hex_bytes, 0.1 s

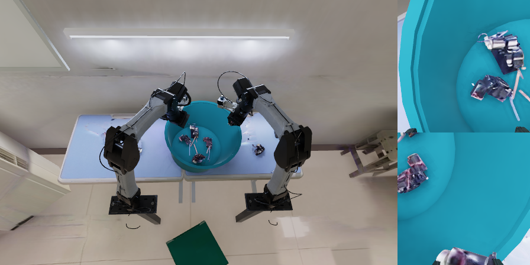R 182 829 527, -22 97 11, 52 2 85, 39. L -83 836 526, 10 97 22, 91 0 -42, 75. Camera 991, 2 87 49, 100 -2 0

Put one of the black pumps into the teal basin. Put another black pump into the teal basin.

86C7C28298087FB7EBFFF7C378D7EE7F180484F2EE
